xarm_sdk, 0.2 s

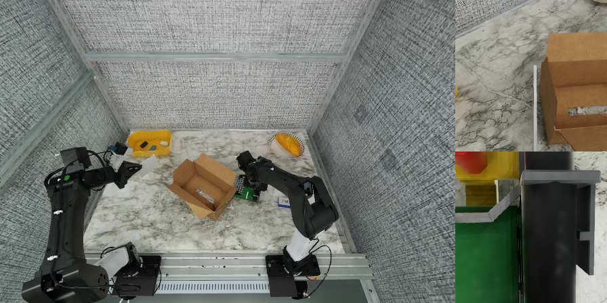R 322 -197 74, 30 -21 -93, -30 -95 12, 37. L 278 273 288, 65 -58 -50, -67 -75 0, 2. Camera -125 -52 873, 63 -1 -78, 0 -100 0
right.set_servo_cartesian([322.2, -196.8, 73.6, 172.9, -20.1, -14.9])
right.set_gripper_position(341)
left.set_servo_cartesian([277.6, 272.9, 288.4, 179.9, -60.2, -41.6])
left.set_gripper_position(15)

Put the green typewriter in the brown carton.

right.set_servo_cartesian([323.0, -200.6, 71.2, 173.0, -19.6, -15.1])
right.set_gripper_position(351)
left.set_gripper_position(0)
